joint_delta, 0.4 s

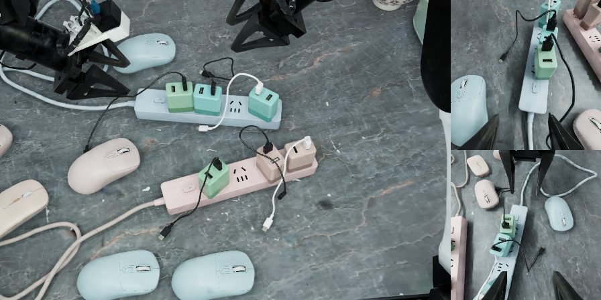R joints 14 123 102 -57 -45 -72, 412 -76 140, -3 73 -69, 100 3 0, 47. L joints -10 125 88 -46 51 78, 400 104 72, -5 -78 -62, -100 3 4, 57. Camera -119 -12 724, 50 -4 -87, -9 -100 0

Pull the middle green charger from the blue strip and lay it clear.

R586369317629655676501 L461507475540564530499
